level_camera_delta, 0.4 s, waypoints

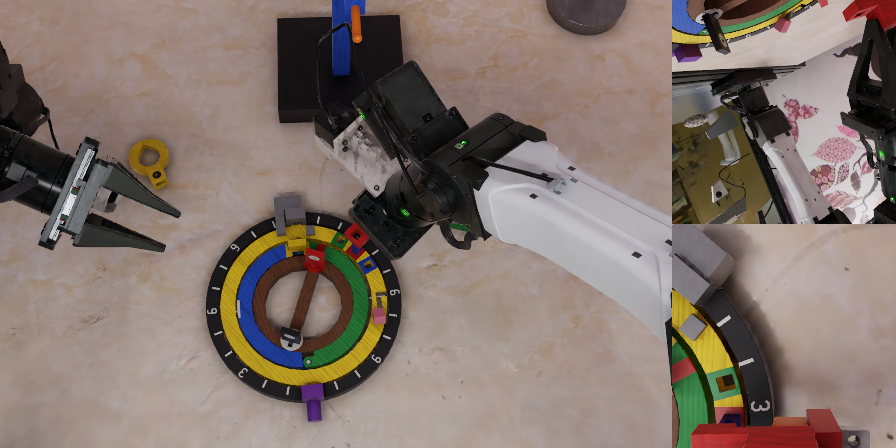R 48 765 331, -27 93 23, 69 1 73, 25. L -162 681 282, 88 39 -26, 41 -38 83, 28. Camera 845, 0 92 39, 100 0 0

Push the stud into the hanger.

R501501498499500499489 L501498497498500500501
